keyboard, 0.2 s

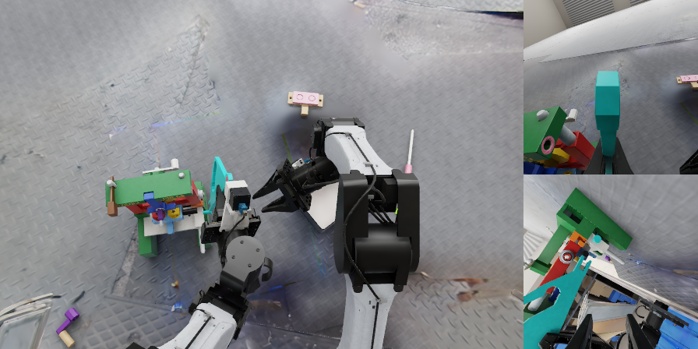R 2 726 218, -81 51 -28, 55 50 -67, 32. L -77 656 217, -25 20 95, 94 30 19, 8. Camera 875, 0 93 36, 100 0 0

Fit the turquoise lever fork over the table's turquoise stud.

R> a5 f2 s1 i1 q1 L> a1 f3 x8
